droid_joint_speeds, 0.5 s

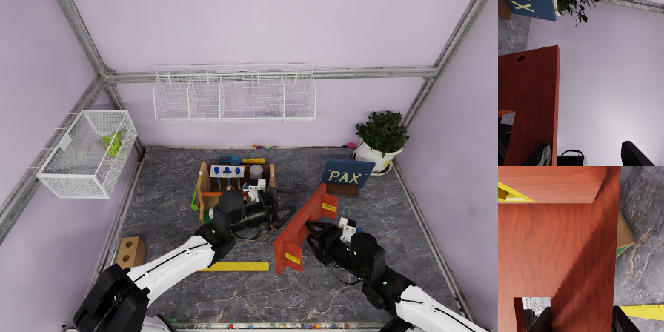R joints 33 55 22 14 -7 95, 270 -106 165, 73 61 -32, -32 -11 -94, 45. L joints -39 85 50 33 30 -99, 300 -46 281, 35 -94 -2, 18 5 98, 55. Camera -60 60 872, 64 1 -77, 0 -100 -2

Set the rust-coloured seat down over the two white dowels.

[-0.01, -0.01, 0.01, 0.08, -0.04, -0.01, 0.66, 0.00, 0.00, 0.00, 0.00, 0.00, 0.00, 0.38]
